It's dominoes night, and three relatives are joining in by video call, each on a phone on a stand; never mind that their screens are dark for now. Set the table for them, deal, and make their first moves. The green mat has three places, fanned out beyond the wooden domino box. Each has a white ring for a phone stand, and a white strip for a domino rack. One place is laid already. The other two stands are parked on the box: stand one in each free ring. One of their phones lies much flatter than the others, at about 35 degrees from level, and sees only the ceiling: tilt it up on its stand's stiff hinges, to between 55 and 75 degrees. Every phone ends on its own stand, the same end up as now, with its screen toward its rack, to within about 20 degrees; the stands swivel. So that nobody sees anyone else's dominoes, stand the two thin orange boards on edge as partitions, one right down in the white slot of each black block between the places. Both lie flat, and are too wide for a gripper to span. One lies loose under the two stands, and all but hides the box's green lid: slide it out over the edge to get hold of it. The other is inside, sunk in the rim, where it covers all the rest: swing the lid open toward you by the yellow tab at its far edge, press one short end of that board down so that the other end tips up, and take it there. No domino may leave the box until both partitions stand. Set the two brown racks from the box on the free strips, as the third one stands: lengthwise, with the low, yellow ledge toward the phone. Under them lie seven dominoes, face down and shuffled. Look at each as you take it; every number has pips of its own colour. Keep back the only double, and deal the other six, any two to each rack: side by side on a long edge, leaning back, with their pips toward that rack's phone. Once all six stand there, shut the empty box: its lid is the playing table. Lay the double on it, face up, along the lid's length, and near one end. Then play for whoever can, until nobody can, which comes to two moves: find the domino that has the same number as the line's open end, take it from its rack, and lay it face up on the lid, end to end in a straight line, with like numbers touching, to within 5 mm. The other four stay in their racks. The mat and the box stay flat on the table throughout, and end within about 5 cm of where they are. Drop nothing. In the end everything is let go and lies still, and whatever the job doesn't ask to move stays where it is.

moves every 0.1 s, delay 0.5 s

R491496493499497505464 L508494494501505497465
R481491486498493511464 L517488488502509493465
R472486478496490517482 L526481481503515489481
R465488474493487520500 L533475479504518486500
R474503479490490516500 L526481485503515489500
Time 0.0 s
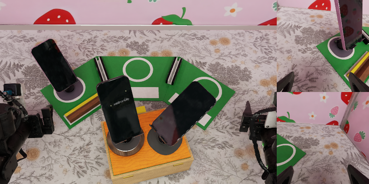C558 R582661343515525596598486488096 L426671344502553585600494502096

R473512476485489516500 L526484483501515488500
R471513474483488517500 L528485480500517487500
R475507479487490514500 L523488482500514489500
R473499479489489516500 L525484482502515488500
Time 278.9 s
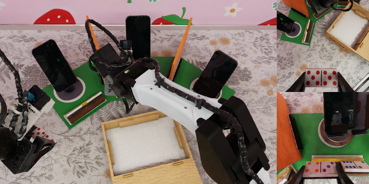C558 R487677368495582557600504502053 L449636307536582544577500436053

R500496500
R500496501
R500496501
R500497501
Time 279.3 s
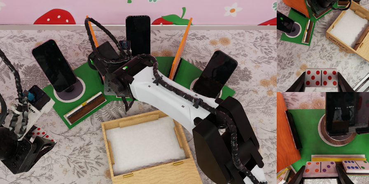C558 R487677368495584554600504502053 L449636307536582544577500436053

R500497500
R500497501
hold
hold
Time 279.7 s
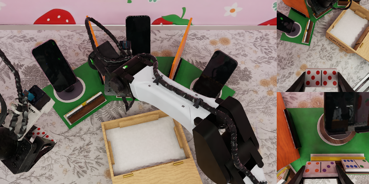C558 R487677368496584554600504501053 L449636307536582544577500436053

R501503499499499499490
R501507498497497499490
R501510497495496498490
R501510497495497499490
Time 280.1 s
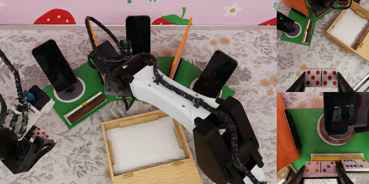C558 R487676368496584554600505501053 L449636307536582544577500436053

R501511497496497499490
R502512496496497498490
R501513496497497498490
R502515496496498498490
R501513496497498498490
R501510497497498498490
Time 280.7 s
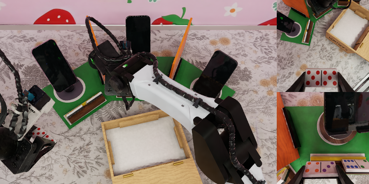C558 R487678368496586551600504501053 L449636307536582544577500436053

R501507498498498499490
R500504498
R500504498
R500504498
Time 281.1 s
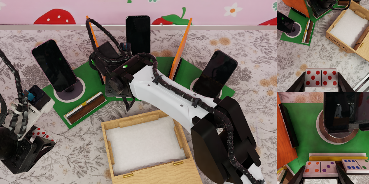C558 R488680367497587550600503502053 L449636307536582544577500436053

R500504498
R500503498
R500503498
R501503498
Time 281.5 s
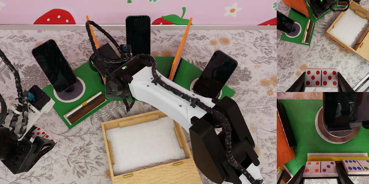C558 R488681367497587550600503502053 L449636307536582544577500436053

R501503499
R501502499
hold
hold
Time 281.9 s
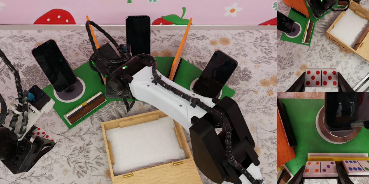C558 R488681367496587549600503503053 L449636307536582544577500436053

R500499500500500500514
R500499500500500500511
R499487501502500501507
R498476502504500503500
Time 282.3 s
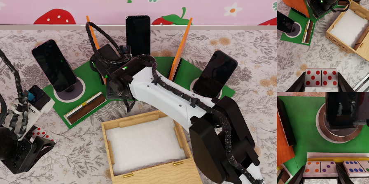C558 R488682367496587549600502504053 L449636307536582544577500436053

R498463503505500504500
R496449504507500506500
R499441496507499506500
R502436488506499505500
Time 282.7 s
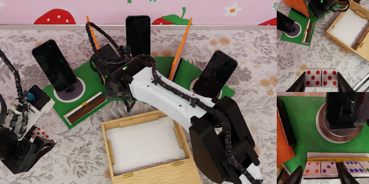C558 R488682367496587548600502504064 L449636307536582544577500436053

R506439477504498503500
R508447470503497502500
R510456463502496500500
R509463459501496499500
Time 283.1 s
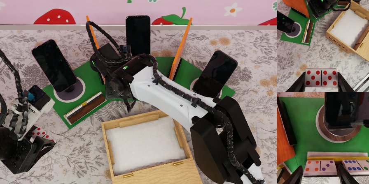C558 R489676366495587550600504504064 L449636307536582544577500436053

R509464460502496500500
R510464460502496500500
R508468472503498501500
R507469473503498501500
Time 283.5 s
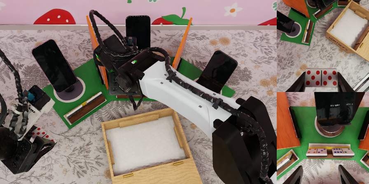C558 R492666358494586550600504505064 L449636307536582544577500436053

R509472469503499501500
R512474460502498500500
R509474470
R508473471503500501500
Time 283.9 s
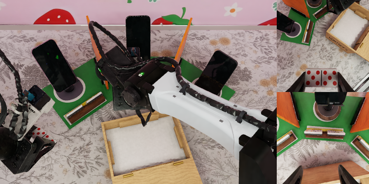C558 R496660345493588547599502511064 L449636307536582544577500436053

R511476469503501501500
R515479460502500499500
R512479469
R511478470503501501500
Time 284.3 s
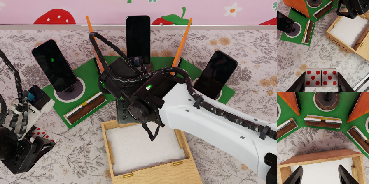C558 R498657334493589546599501515064 L449636307536582544577500436053

R512481469502501500500
R515485460
R512484469
R513485470502502500500
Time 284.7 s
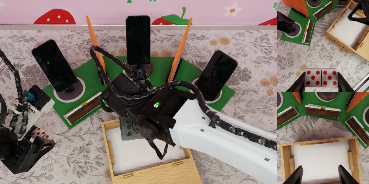C558 R501654322492589544598500518064 L449636307536582544577500436053

R514486468502502501500
R516488461501501500500
R513487469
R513488471502502501500
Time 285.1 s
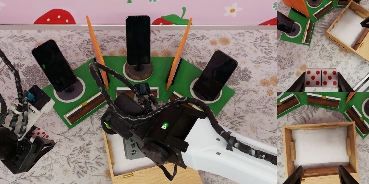C558 R503653312492590542598499521064 L449636307536582544577500436053

R514491468502503501500
R517493460501502500500
R514491471502503501500
R514491473502503501500
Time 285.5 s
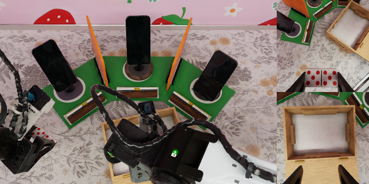C558 R506652300491591541597500523064 L449636307536582544577500436053

R515493470502503501500
R516495462501502500500
R515494472502503501500
R516495474502504501500
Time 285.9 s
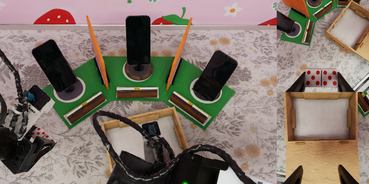C558 R508652288491592538597499525064 L449636307536582544577500436053

R517498471502504501500
R517499465501503501500
R514497474502503501500
R514498481502505501500
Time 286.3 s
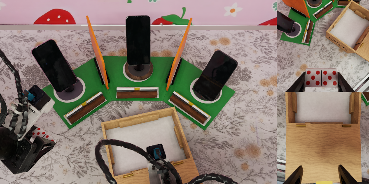C558 R510653277490592537596500527064 L449636307536582544577500436053

R513500484502505501500
R513501484502503501500
R511499487502503502500
R510497491502503502500
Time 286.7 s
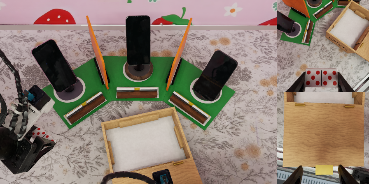C558 R514655265490593535596500527064 L449636307536582544577500436053

R508498495502503502500
R507500498502503501500
R506501499502502501500
R504501499502501502500
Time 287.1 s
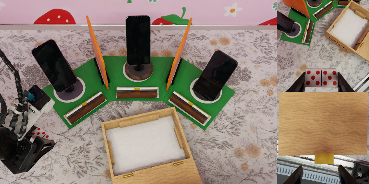C558 R516657259490593534596500527064 L449636307536582544577500436053

R503502498502501503500
R502500498502501503500
R500497500502501503500
R499494501502501503500
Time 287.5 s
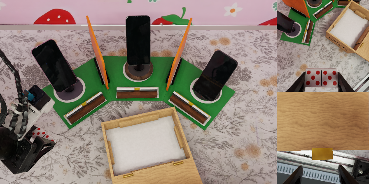C558 R517659257491594534597500525064 L449636307536582544577500436053

R500494502502501503500
R501494502502501502500
R501494502502501502500
R501494502
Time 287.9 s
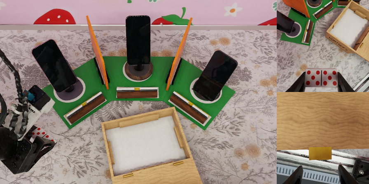C558 R518661256491594534597500526064 L449636307536582544577500436053

R502495502
R502496503
R502498502
R502499502
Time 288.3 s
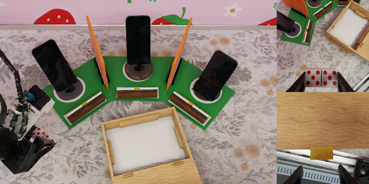C558 R518661256490593534597501525064 L449636307536582544577500436053

hold
hold
hold
hold
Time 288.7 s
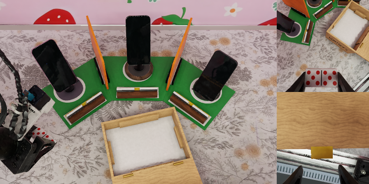C558 R518660257489593536597502525064 L449636307536582544577500436053

hold
R498507502
R498513505
R497517506
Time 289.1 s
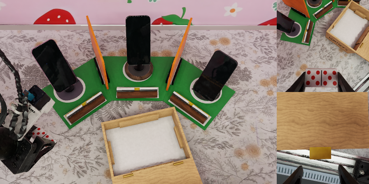C558 R518660257490593536597501525064 L449636307536582544577500436053

R497515505
R494513505
R494513505
R495514505
R496514505
R495514505
R496514505
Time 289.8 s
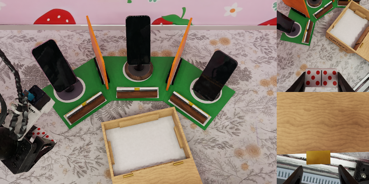C558 R518663258489593536597502524064 L449636307536582544577500436053

R496512503
R497509502
R497507501
R498507501
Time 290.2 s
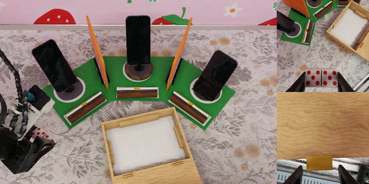C558 R518665260489593536597502524064 L449636307536582544577500436053

R499507500
R499507500
R499506500
R499504500
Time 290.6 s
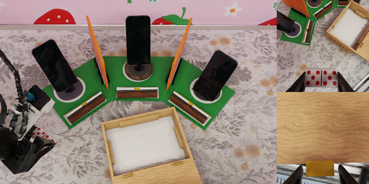C558 R517667261489592536597502524064 L449636307536582544577500436053

hold
hold
hold
R501500499500500500474
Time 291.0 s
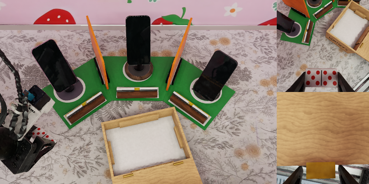C558 R517668261489593536597501525064 L449636307536582544577500436053

R501500499500500500474
R501500499500500500486
R500500499499500500494
R500500499500500500494
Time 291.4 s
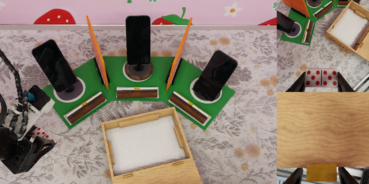C558 R517668261489592536597502525064 L449636307536582544577500436053

R500500499500500500494
R500489500499500500506
R500478502
R499466504
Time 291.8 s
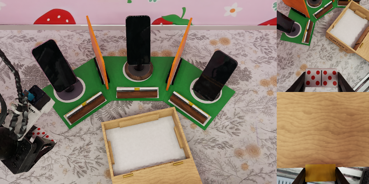C558 R517668261489593536597501525044 L449636307536582544577500436053

R499457507
R498452511
R498451515
R497451518501499502500
R497451522502499503500
R496452525503499503500
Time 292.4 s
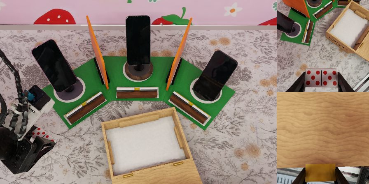C558 R516664261491593534597500525044 L449636307536582544577500436053

R495454528504499503500
R493456531505499503500
R492460533505499502500
R491464535504499502500
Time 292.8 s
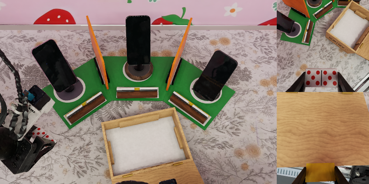C558 R515653265492595531597500524044 L449636307536582544577500436053

R491466537504499502500
R490469540505499502500
R489471542506500502500
R488474544506500502500
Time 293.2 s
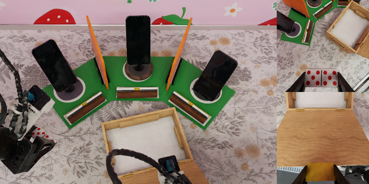C558 R514642272492595530597501525044 L449636307536582544577500436053

R487477546506500503500
R487481548506500503500
R486484549506500502500
R486488550506500502500
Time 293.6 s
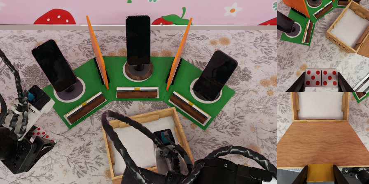C558 R512635280492596527597501525044 L449636307536582544577500436053

R486492550505500501500
R486497549504500501500
R486501549503500501500
R486505547
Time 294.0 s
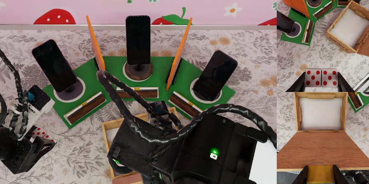C558 R509630292491596526597502526044 L449636307536582544577500436053

R487509545502500500500
R487513544501500500500
R488517543
R488520540499499499500
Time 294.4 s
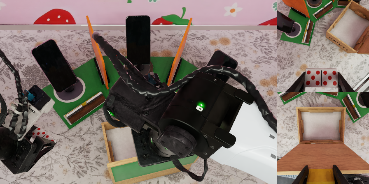C558 R506628305491596527597502525044 L449636307536582544577500436053

R489523537
R489526534497499499500
R490528531496499499500
R491531528495499499500
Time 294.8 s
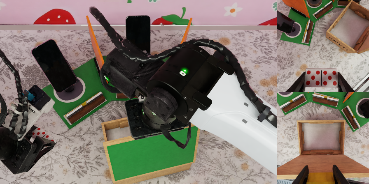C558 R503631318491596528597502524044 L449636307536582544577500436053

R491533525495499499500
R492535522495499499500
R492536519494499499500
R493538516494499499500
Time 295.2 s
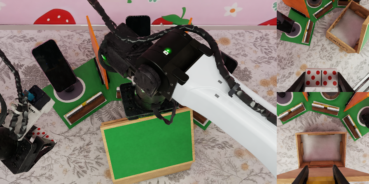C558 R500638329492596527597502524044 L449636307536582544577500436053

R493540514493499500500
R495541511493499500500
R495542509493499500500
R497533504493499500500
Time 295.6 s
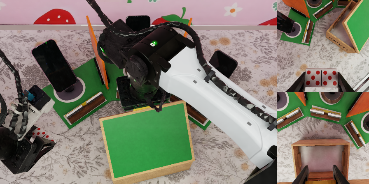C558 R498645336493596525597501524044 L449636307536582544577500436053

R497533501493499500500
R498531499493499500500
R498531498493499500500
R498528497493499500500
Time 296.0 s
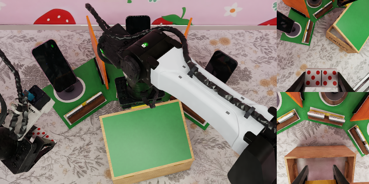C558 R497655341494597523597500524044 L449636307536582544577500436053

R499526496494500500500
R499523495494500500500
R499522494494500500500
R499521494494500500500
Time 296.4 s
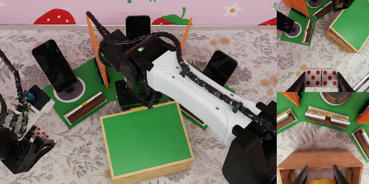C558 R497663343494598521597500525044 L449636307536582544577500436053

R499522494494500500500
R499523494494500500500
R499521494494500500500
R500518493494500500500
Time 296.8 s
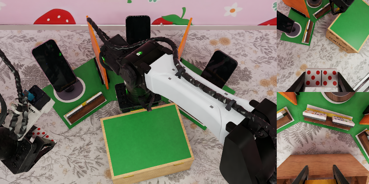C558 R497666344494598520597500525044 L449636307536582544577500436053

R500514493494500500500
R500512493495500500500
R500511493495500499500
R500511493495500499500
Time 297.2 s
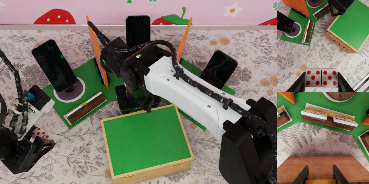C558 R496669344494598520597501525044 L449636307536582544577500436053

R500510493495500499500
R500506494496500500500
R501504494496500500500
R501504494496500500500
